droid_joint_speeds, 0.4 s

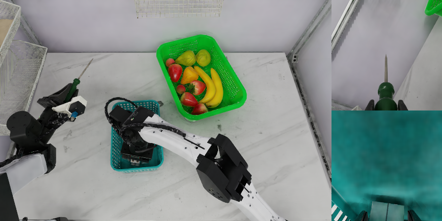R joints 55 142 121 -68 -14 63, 245 118 24, -19 17 -97, -14 -98 -14, 43. L joints 14 88 30 57 34 60, 414 309 211, 94 -35 -2, -20 -47 -86, 22. Camera 23 18 799, 48 0 -88, 0 -100 1

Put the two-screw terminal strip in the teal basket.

[0.02, -0.29, 0.29, -0.57, 0.01, 0.02, 0.55, 0.00, 0.00, 0.00, 0.00, 0.00, 0.00, 1.00]
